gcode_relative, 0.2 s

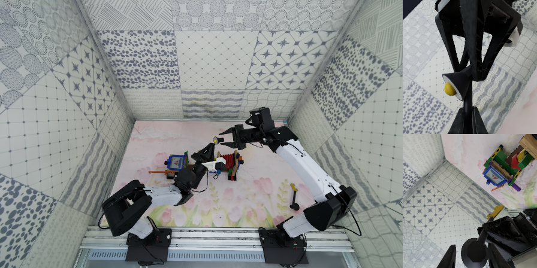R 334 -26 333, 25 82 -51, -77 -15 -62, 35. L 316 24 299, 84 -46 30, -4 -59 -80, 9. Camera -95 65 906, 62 1 -78, 1 -100 0

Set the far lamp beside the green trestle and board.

T1 G91 G1 X0.4 Y0.1 Z0.4 A0.0 B0.0 C0.0 S35.6
T2 G91 G1 X0.0 Y0.0 Z0.0 A0.0 B0.0 C0.0 S0.0
